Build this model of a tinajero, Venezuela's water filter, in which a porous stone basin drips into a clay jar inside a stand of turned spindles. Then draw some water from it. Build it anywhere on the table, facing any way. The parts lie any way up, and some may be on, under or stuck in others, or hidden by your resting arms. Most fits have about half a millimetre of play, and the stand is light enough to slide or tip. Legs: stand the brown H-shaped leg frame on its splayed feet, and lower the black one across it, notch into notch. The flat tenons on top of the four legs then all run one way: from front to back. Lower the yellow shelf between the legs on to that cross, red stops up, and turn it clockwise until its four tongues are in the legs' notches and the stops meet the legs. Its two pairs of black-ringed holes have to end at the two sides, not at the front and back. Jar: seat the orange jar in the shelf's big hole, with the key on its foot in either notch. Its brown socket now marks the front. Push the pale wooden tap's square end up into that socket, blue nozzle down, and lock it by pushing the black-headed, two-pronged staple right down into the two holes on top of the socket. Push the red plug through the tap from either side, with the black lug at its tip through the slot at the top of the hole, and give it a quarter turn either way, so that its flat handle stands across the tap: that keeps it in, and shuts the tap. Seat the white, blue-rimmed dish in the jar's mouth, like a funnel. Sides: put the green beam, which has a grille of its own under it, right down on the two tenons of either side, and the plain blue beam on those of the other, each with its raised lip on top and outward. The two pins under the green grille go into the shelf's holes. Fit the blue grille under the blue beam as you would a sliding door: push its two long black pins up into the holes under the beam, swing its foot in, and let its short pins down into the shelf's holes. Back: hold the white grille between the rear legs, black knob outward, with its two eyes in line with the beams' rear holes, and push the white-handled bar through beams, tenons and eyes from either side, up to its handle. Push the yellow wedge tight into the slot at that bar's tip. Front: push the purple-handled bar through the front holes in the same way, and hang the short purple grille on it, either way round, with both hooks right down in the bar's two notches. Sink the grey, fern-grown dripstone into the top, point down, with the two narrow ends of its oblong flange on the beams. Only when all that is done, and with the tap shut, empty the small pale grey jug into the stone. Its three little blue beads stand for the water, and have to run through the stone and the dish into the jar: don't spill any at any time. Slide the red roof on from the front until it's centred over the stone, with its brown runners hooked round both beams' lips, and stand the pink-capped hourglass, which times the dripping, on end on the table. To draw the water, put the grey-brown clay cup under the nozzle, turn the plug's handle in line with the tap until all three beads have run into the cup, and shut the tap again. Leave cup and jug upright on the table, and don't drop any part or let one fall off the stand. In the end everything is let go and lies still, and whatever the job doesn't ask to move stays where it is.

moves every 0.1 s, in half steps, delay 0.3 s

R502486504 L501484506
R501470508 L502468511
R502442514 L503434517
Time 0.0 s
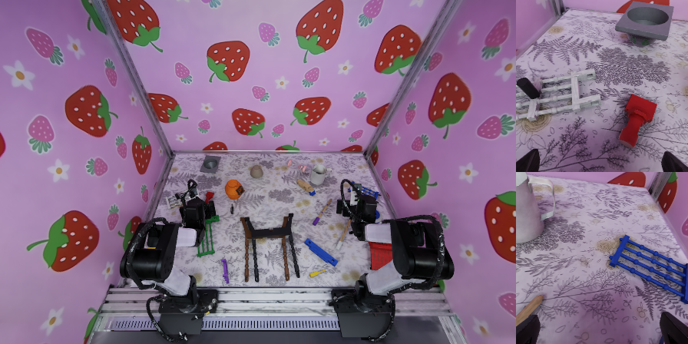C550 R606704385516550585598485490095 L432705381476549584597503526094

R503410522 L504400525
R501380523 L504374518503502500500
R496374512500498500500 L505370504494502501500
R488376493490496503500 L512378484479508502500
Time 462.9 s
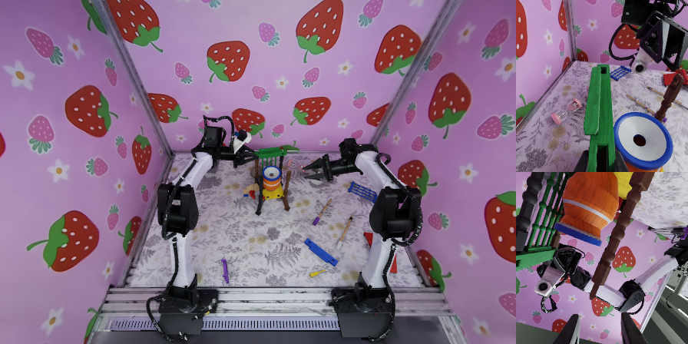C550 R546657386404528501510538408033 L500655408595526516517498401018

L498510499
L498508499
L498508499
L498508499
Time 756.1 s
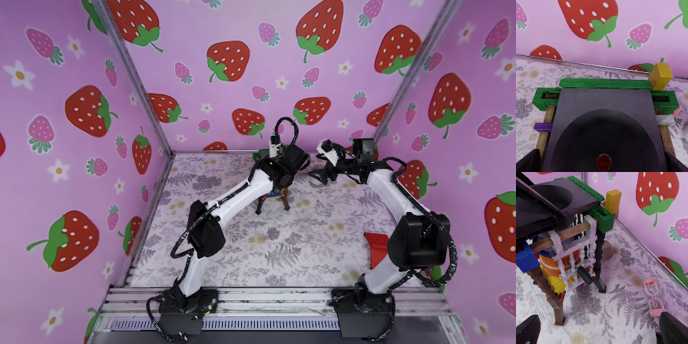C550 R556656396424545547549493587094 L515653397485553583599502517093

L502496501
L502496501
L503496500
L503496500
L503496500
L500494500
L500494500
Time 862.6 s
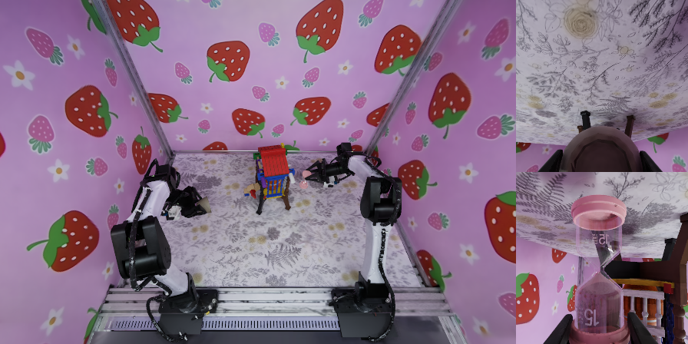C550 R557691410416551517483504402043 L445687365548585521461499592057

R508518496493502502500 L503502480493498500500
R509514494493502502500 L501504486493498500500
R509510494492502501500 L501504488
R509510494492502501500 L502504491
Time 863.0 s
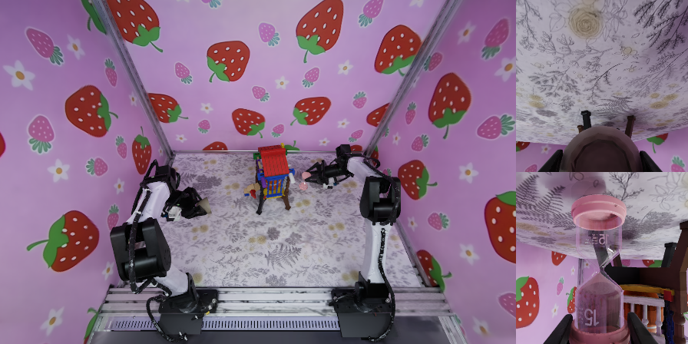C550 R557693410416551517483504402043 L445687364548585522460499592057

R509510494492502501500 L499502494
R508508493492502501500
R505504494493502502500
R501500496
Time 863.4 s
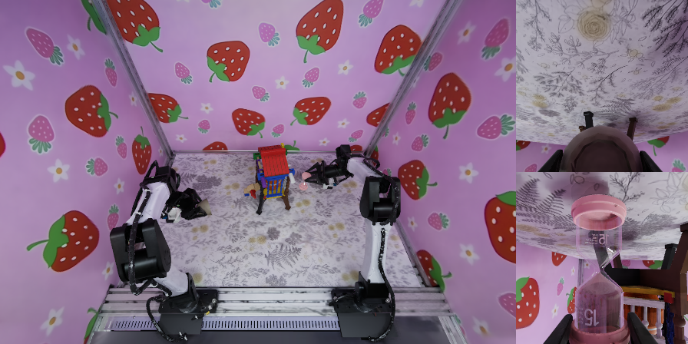C550 R557694410416552517482503402043 L446687363548586519460502591057

hold
hold
hold
hold
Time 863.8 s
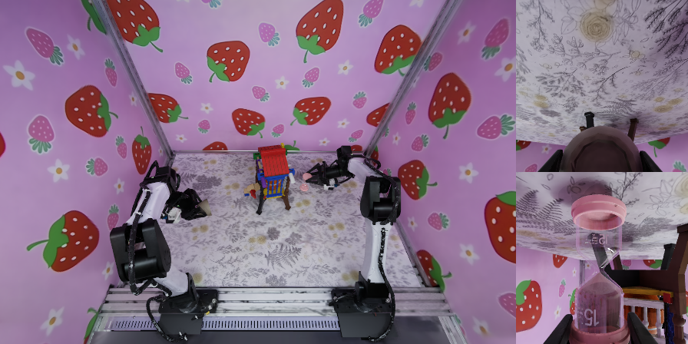C550 R558695410416551516482501402043 L446687362548586519460502591057

R500504500
R500508500
R497514500
R497516500
R496518502500498497500
R495516504
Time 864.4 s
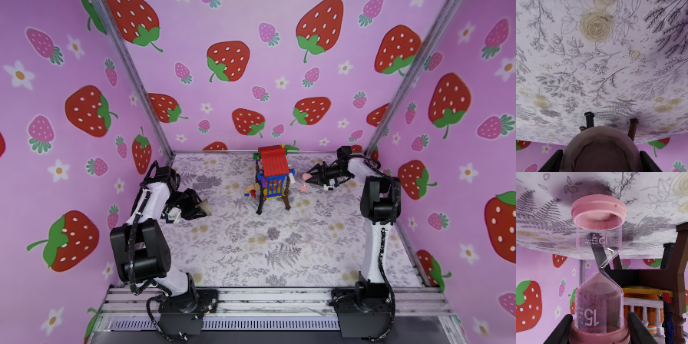C550 R558695410415551516481499402043 L446687362548586519460502591057

R496510505
R496502505
R498500506
R496500505
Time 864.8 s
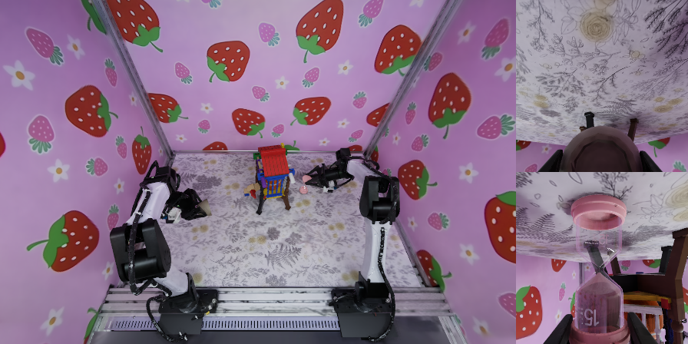C550 R558698409415551514481497402043 L446687362548586519460502591057

R496500505
R496500505
R498500506
R501500506
R502500507
R502500507
R502500507
R502500504
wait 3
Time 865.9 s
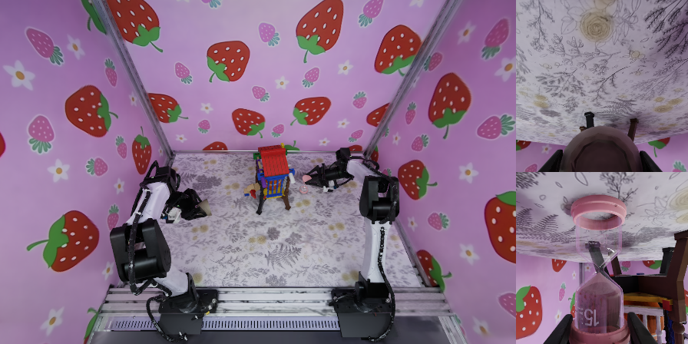C550 R558698410416552515482499402043 L446687362548586519460502591057

hold
R500498500
R500498500500500500524
R500498500500500500524
R500500497499500502515
hold
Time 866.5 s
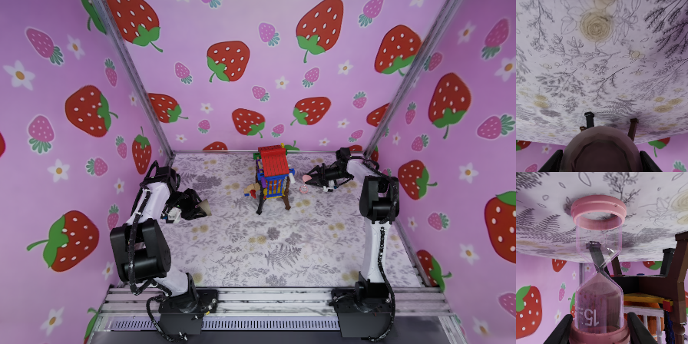C550 R558698410416552515482499402051 L446687362548586519460502591057

hold
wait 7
R515492496
R530484497500502500500
R536474494
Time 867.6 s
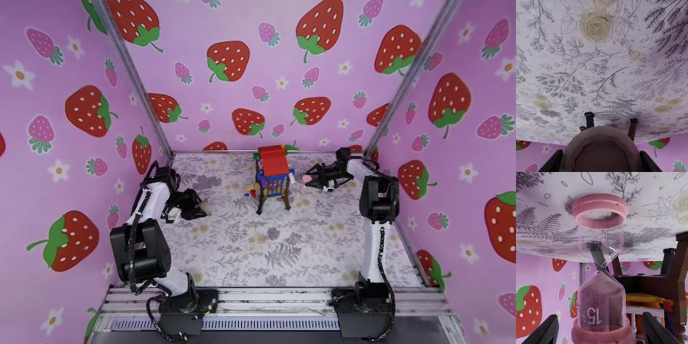C550 R558698410416552515482499402066 L446687362548586519460502591057

R544464498
R544452498
R538444496
R535444493
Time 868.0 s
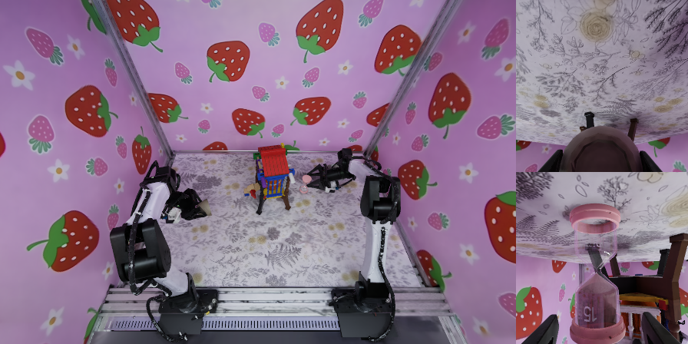C550 R562698409416552515481498402066 L446687362548586519460502591057

R533444489
R516440475503496500524
R498436459503494500524
R479436437505490496513
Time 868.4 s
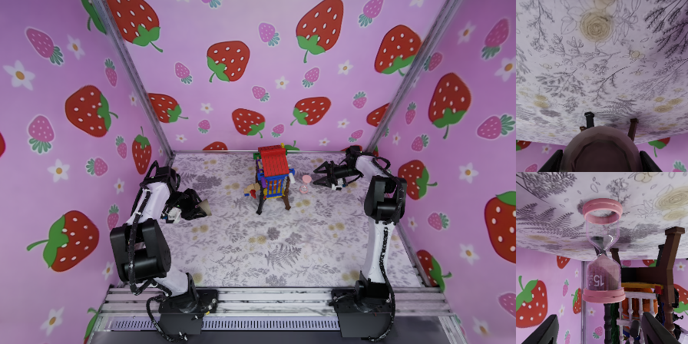C550 R568691409416552516481500402066 L446687362548586519460502591057

R468430422510490493500
R466436425514490491500
R457454426517486487500
R458472432522486484500
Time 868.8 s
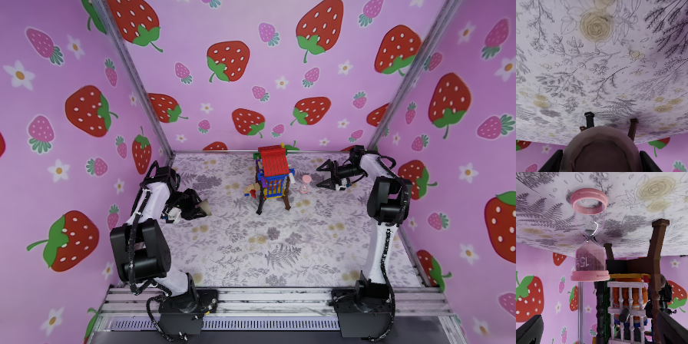C550 R568686402416553514483499401089 L446687362548586519460502591057

R458486429522486484500
R471486451519490484500
R472488460523488485500
R469496455527488483500
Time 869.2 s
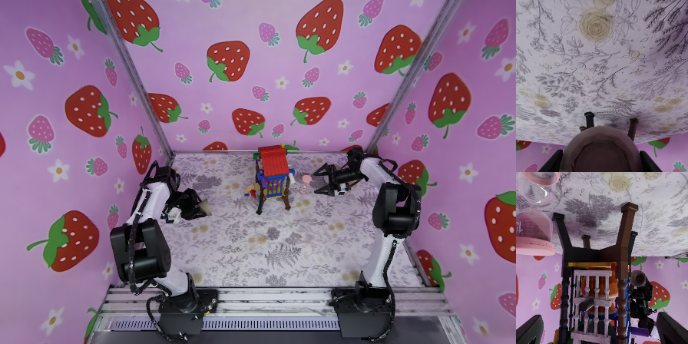C550 R560683388417555510491503400089 L446687362548586519460502591057

R461506439529486481500
R469498455523488485500
R470496466529488484500
R469506467532488484500
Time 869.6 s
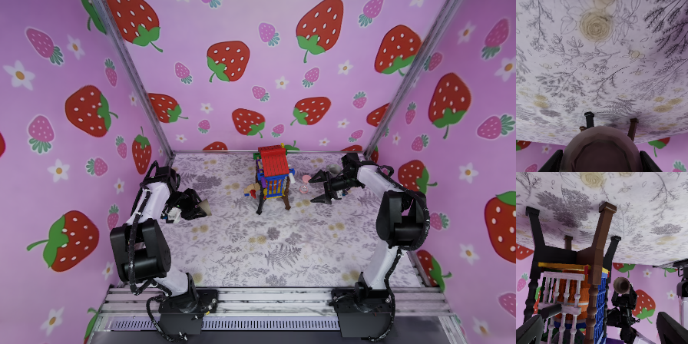C550 R554684378420559507499510400089 L446687362548586519460502591057

R464518451533486482500
R454518448539484481500
R452516457545484483500
R463510476543488485500
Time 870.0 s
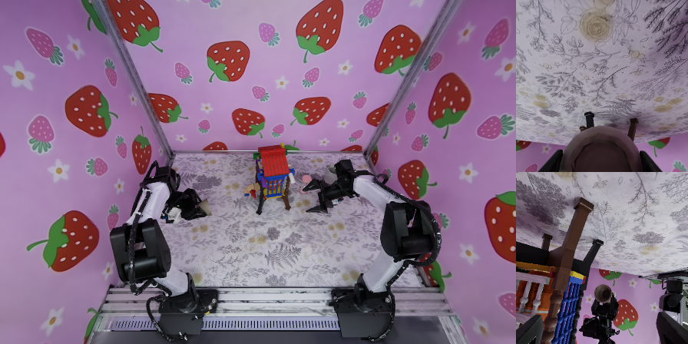C550 R547687368423564505508518402089 L446687362548586519460502591057

R460510483547490487500
R454510488552490486500
R464504496542494491500
R458496504546494494500
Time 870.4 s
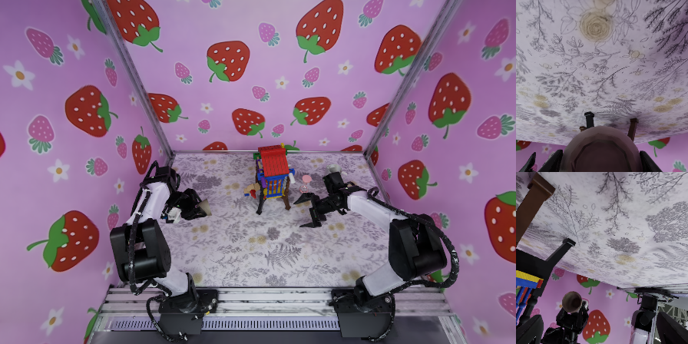C550 R540692358427568507521532408089 L446687362548586519460502591057

R450492510552494496500
R436490505561494498500
R425480504564492500500
R419462520567498507500
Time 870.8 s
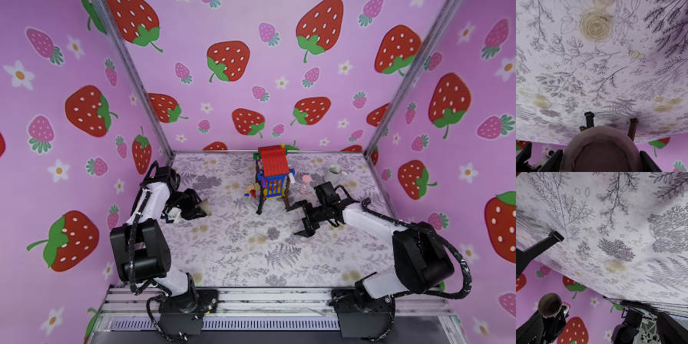C550 R532697352429570512531546417089 L446687362548586519460502591057

R414448529569502514500
R412434532569506518500
R412426532565508523500
R431430536553512522500
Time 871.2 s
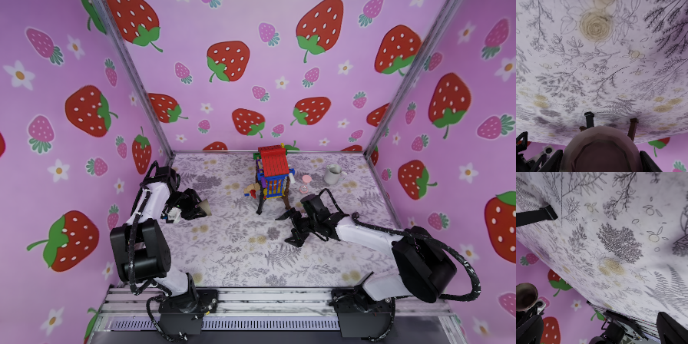C550 R520699346429567520541563434089 L446687362548586519460502591057

R431432536548514523500
R430436531544516525500
R429436525541514525500
R425426521541516528500
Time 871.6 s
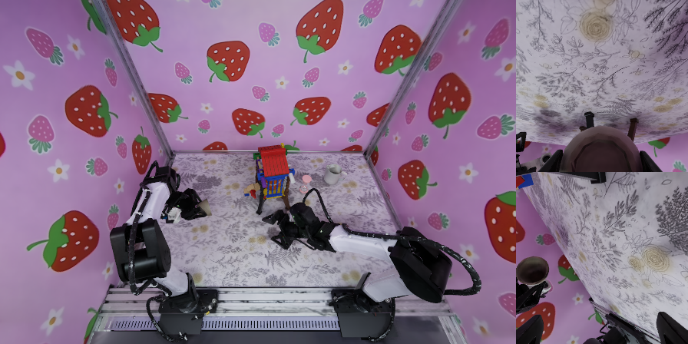C550 R508693346423555532537580453089 L446687362548586519460502591057

R422416525542518534500
R419410525541520535500
R414402526542522538500
R410394528541526542500
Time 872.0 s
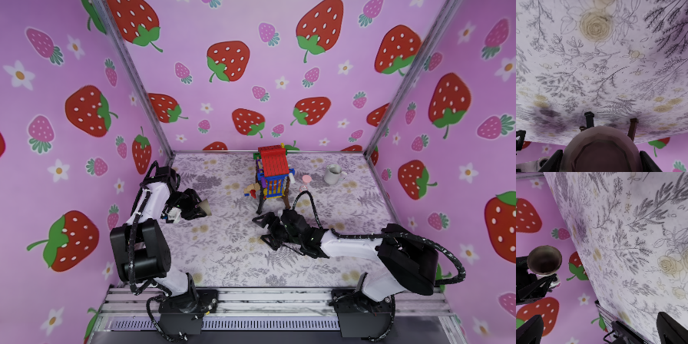C550 R497691343421546540533588465089 L446687362548586519460502591057

R417394526538526543500
R417404526538530543500
R418412527537534544500
R431420526532532541500
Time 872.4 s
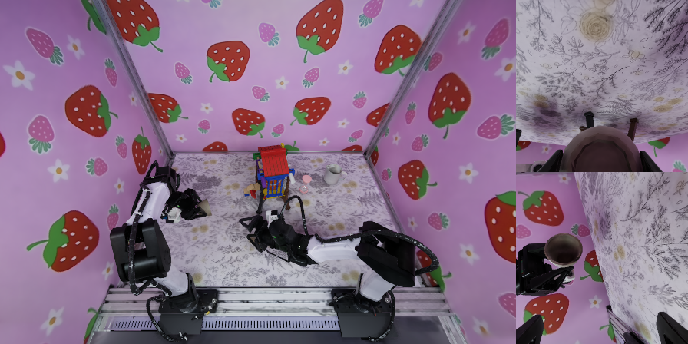C550 R483686342418531548522595477089 L446687362548586519460502591057

R435438531530536540500
R438448537530540540500
R446456537526538536500
R462470534520534530500
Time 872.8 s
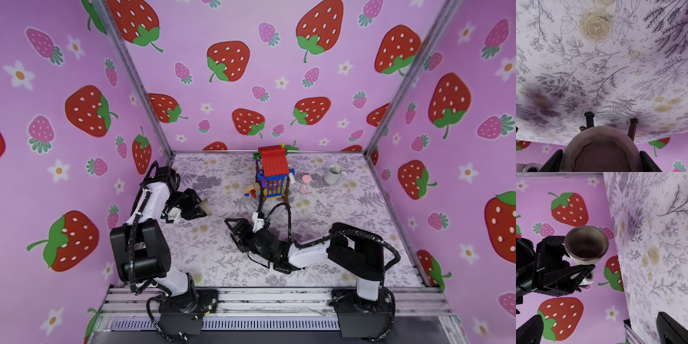C550 R470684343421515559510599488089 L446687362548586519460502591057

R479468539517530527500
R483470540514526525500
R485476534512522521500
R493476527510518517500
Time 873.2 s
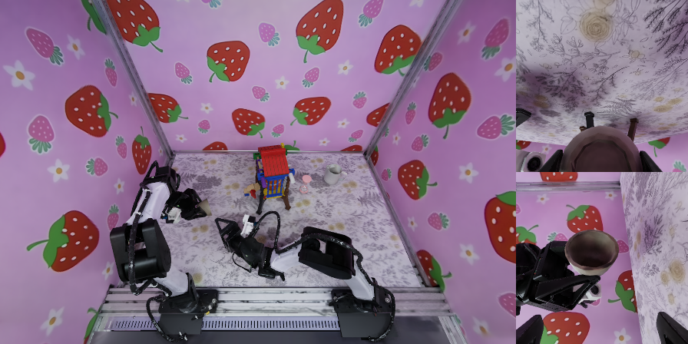C550 R461687347428503569500600496089 L446687362548586519460502591057

R495474524508516516500
R498474523508514513500
R497476525506512512500
R497478525506512512500
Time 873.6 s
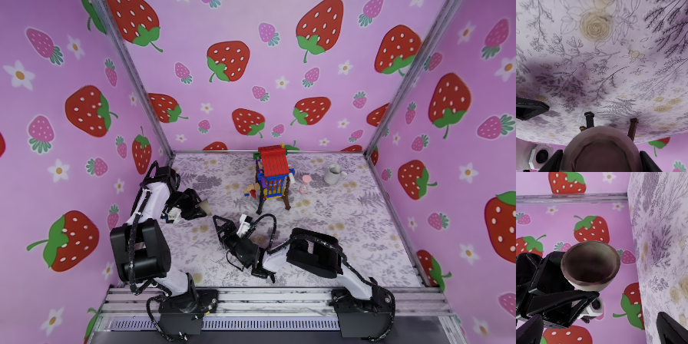C550 R459688350432498573497600499089 L446687362548586519460502591057

R497482525506510512500
R497484525504510511500
R501480523504510511500
R503476522504510511500
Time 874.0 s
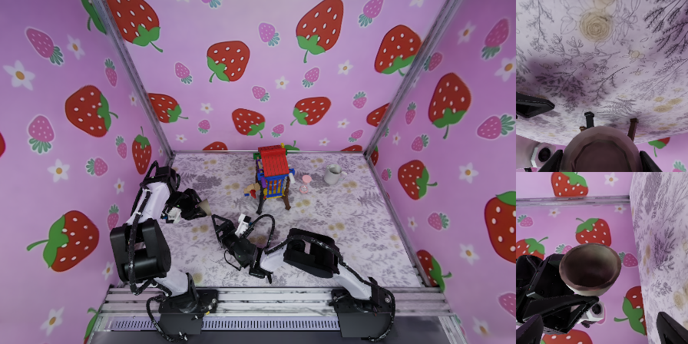C550 R457689351433497574495600500089 L446687362548586519460502591057

R506474519504510511500
R505476516504508511500
R505476516506508509500
R505476516504508511500
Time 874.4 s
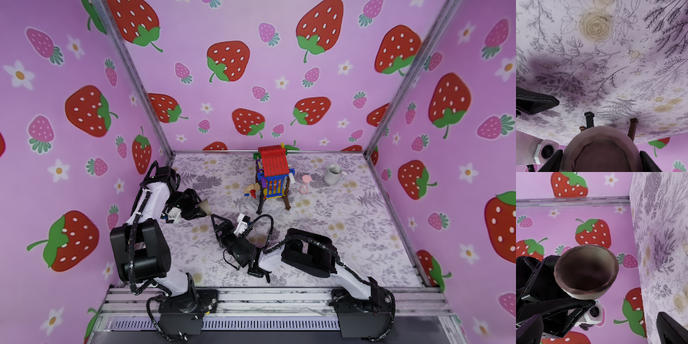C550 R456689352434496575495600500089 L446687362548586519460502591057

R505480516504508508500
R504484511502506507500
R502492504
hold
